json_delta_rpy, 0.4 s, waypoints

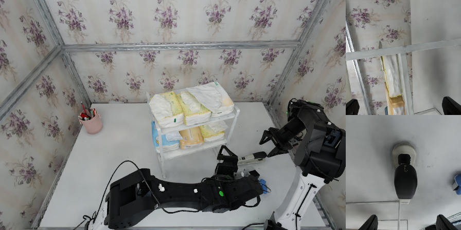R 341 -382 100, -7 42 -90, -99 -16 0, 65. L 250 -154 182, 97 -9 -23, -23 5 -97, 93. Camera -115 23 807, 69 2 -73, 1 -100 -1

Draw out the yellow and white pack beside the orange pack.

{"right": {"position": {"x": -8.0, "y": 0.7, "z": 4.5}, "rotation": {"roll": -0.2, "pitch": 1.1, "yaw": 0.5}, "grip": 0.70}, "left": {"rotation": {"roll": -0.2, "pitch": 0.0, "yaw": 0.1}, "grip": 1.00}}
